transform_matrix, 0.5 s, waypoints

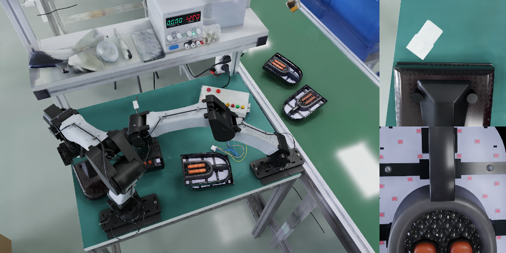R 167 178 43, 21 -4 -98, -8 -100 3, 67. L 214 381 103, 18 4 -98, 20 -98 0, 78. Camera -425 224 1031, 55 -20 -81, -34 -94 0
right matrix: 0.974 -0.082 0.210 0.167 -0.074 -0.996 -0.045 0.178 0.213 0.028 -0.977 0.043; gripper: 0.067
left matrix: 0.962 0.202 0.183 0.214 0.198 -0.979 0.037 0.381 0.187 0.000 -0.982 0.103; gripper: 0.078

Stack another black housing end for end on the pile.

right matrix: 0.970 0.052 0.239 0.161 0.043 -0.998 0.044 0.174 0.240 -0.032 -0.970 0.122; gripper: 0.026
left gripper: 0.079
